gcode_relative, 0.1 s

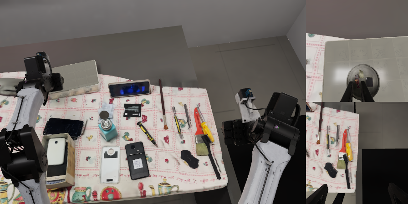R 253 -359 224, 48 0 -88, 0 -100 0, 94. L 619 253 73, 62 2 -78, 2 -100 0, 14. Camera -9 -51 958, 47 -8 -88, -16 -99 0

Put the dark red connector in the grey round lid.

T1 G91 G1 X0.0 Y0.0 Z0.0 A0.0 B0.0 C0.0 S94.5
T2 G91 G1 X-0.6 Y0.0 Z8.6 A0.0 B0.0 C0.0 S13.0
